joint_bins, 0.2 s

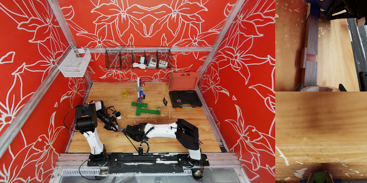R joints 74 114 77 -48 14 -107, 151 47 18, 26 1 -97, 2 100 1, 13. L joints 10 109 61 -79 39 102, 204 228 54, -37 -70 -61, -87 3 49, 48. Camera -138 59 881, 65 1 -76, 0 -100 -1

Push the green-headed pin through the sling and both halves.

126 128 128 128 128 126 24 128 128 128 128 128 128 10
